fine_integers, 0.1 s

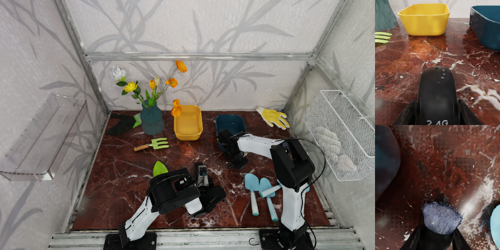R 344 -175 27, 16 -27 -95, -80 -59 3, 38. L 288 14 23, 95 4 -31, 4 -100 0, 51. Camera -155 98 900, 66 -3 -75, -2 -100 1
34412,-17469,2694,26349,-13201,3999,3802,28752,1406,2266,-25240,-476,-18332,5139

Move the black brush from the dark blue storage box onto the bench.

35008,-17726,1783,26059,-13372,4701,0,28660,1427,1880,-25251,-211,-18133,1032
